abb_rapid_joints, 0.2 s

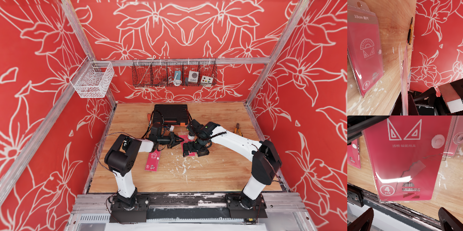R joints 43 101 79 -62 -18 35, 215 -33 125, -11 31 -95, 15 -94 -32, 93. L joints -23 106 45 28 55 -63, 319 19 107, 14 -94 -30, 6 -30 95, 8. Camera -131 61 897, 64 1 -77, -1 -100 -2
T_ROB_R: MoveAbsJ [43.3,100.5,79.4,-62.1,-17.7,34.7], vmax, fine, tool0;
T_ROB_R: g_MoveTo 93.0;
T_ROB_L: MoveAbsJ [-23.3,105.8,45.1,27.8,54.6,-63.2], vmax, fine, tool0;
T_ROB_L: g_MoveTo 7.7;

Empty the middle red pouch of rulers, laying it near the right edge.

T_ROB_R: MoveAbsJ [44.1,100.1,76.9,-59.0,-17.5,35.5], vmax, fine, tool0;
T_ROB_R: g_MoveTo 93.4;
T_ROB_L: g_MoveTo 0.0;
